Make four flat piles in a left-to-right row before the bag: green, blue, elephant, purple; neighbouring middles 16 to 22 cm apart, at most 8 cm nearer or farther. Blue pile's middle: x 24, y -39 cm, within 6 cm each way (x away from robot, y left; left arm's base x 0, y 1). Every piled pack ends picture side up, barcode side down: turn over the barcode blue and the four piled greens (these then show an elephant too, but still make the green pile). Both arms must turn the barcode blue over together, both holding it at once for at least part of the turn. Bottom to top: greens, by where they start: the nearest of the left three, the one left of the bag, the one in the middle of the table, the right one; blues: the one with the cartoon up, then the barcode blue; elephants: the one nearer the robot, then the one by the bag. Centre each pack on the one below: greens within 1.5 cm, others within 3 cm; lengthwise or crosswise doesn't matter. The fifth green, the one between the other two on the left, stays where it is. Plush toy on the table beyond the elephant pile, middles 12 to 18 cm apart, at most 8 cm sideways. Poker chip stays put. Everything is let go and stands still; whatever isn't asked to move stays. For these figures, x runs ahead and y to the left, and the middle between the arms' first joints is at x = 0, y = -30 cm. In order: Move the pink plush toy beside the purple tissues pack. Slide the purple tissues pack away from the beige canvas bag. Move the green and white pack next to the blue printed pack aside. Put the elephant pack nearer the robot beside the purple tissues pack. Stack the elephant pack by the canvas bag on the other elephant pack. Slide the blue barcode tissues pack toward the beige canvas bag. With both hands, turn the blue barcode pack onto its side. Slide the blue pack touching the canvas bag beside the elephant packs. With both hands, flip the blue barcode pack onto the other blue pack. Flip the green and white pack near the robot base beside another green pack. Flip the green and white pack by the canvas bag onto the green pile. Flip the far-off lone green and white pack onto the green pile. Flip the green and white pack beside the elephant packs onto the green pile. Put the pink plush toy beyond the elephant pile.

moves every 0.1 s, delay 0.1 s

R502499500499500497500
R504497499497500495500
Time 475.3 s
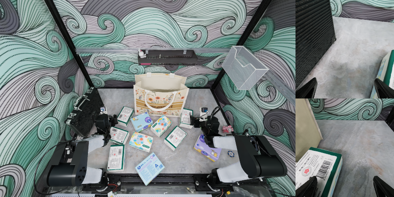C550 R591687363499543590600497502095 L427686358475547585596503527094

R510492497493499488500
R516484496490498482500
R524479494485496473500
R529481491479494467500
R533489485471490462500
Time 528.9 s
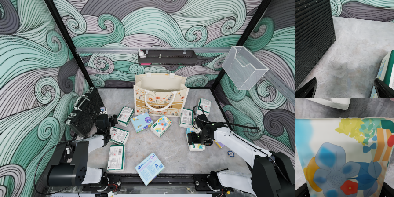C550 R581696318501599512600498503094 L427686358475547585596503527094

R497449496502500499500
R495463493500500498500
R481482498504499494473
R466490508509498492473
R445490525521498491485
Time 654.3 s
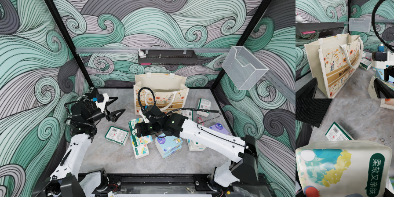C550 R486660318451585520583539540081 L465628342583499556556501417093

R506536490494507459490 L494503507497496499500
R508531491496505464490 L494503507497497499500
R514534490497504472490 L494502507497497499500
R516538490497503478490 L494503507497497499500
R517536489496502485490 L494502507497497499500
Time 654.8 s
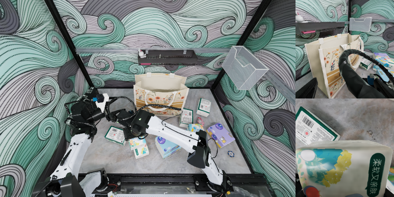C550 R483672317489597521593503535081 L465628342583499556556501417093

R511531492497501491490 L494502507497497499500
R507524494497501496490 L494502507497496499500
R502516494497501498490 L494502507497496499500
R499507494 L494502507497496499500
R498503494 L494502507497497499500
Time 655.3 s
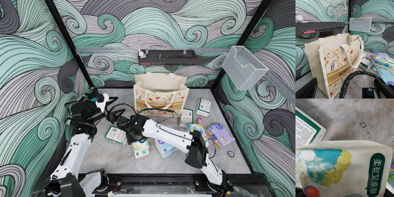C550 R487679317497598521594495534081 L465628342583499556556501417093

R498503494497500501490 L494502507497497499500
R498504493497500501490 L494502507497497499500
R498503493497500501490 L494502507497497499500
R499504493497500501490 L494502507497497499500
R499504493497500501490 L495502505498497500500
R499504493497500501490 L496501504498497500500
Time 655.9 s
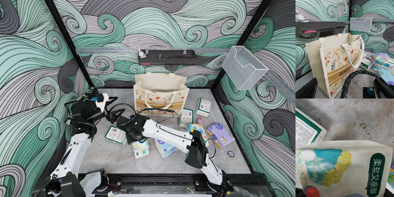C550 R486679317497598521594496534081 L464629343582500557557501418093

R500504493497500500490 L496501504498497499500
R501504493496500500490 L496500504498497500500
R501504492496500500490 L496500504
R501504492496500500490 L496500504
R501504492496500500490 L497500503
